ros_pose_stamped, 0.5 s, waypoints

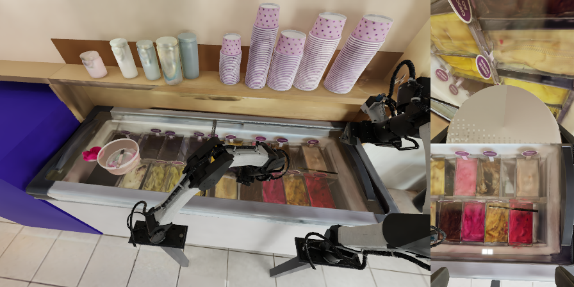R 275 -349 340, 47 3 -88, 2 -100 -2, 94. L 298 6 53, 39 37 -85, -92 19 -34, 83. Camera -161 77 783, 64 7 -76, 10 -100 0
right_pose: {position: {x: 0.2753, y: -0.3488, z: 0.3403}, orientation: {x: -0.970, y: -0.007, z: -0.243, w: 0.012}}
right_gripper: {position: 0.0940}
left_pose: {position: {x: 0.2980, y: 0.0059, z: 0.0534}, orientation: {x: -0.636, y: 0.719, z: 0.010, w: 0.278}}
left_gripper: {position: 0.0827}

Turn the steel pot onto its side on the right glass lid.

right_pose: {position: {x: 0.2752, y: -0.3488, z: 0.3403}, orientation: {x: -0.970, y: -0.007, z: -0.243, w: 0.012}}
left_pose: {position: {x: 0.2961, y: 0.0049, z: 0.0557}, orientation: {x: -0.638, y: 0.720, z: 0.011, w: 0.273}}
left_gripper: {position: 0.0940}
